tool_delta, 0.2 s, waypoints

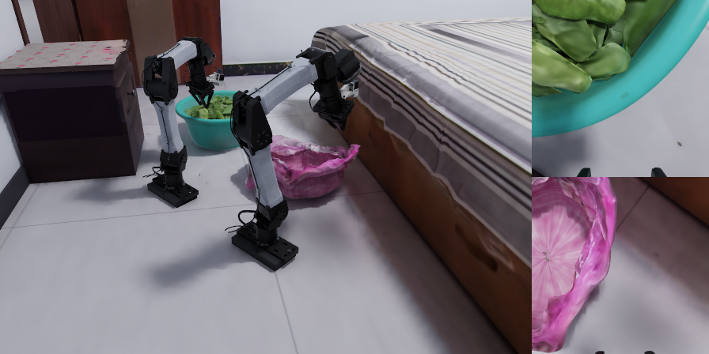R 218 473 1122, 32 88 36, 73 1 -68, 23. L -248 553 1539, 6 98 21, 72 11 -69, 35. Camera 797, 0 50 87, 100 0 0

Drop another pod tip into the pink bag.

R500500500500500500501 L456551529499491497491
